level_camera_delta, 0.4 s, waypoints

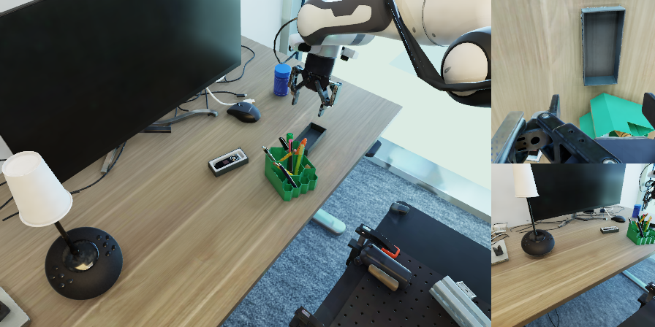R 172 717 831, -15 96 -23, 78 -3 -63, 82. Camera 842, 0 75 66, 100 0 0

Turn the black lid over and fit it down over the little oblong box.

R508537491495496508501
